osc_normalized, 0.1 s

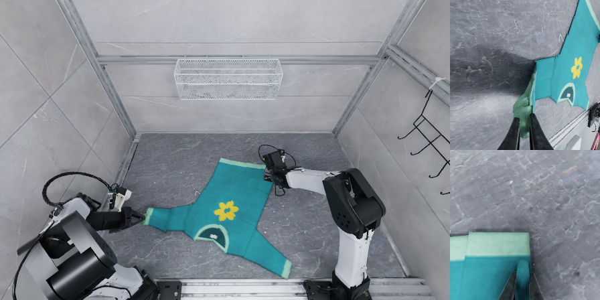R 458 -174 21, 60 -17 -78, -27 -96 0, 11. L 222 372 81, 33 -56 -76, 6 -79 61, 11. Camera -47 64 799, 64 0 -77, 0 -100 0

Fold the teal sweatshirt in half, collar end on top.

[0.000, 0.000, 0.000, 0.000, 0.000, 0.000, 1.00, 0.000, 0.000, 0.000, 0.000, 0.000, 0.000, 0.36]
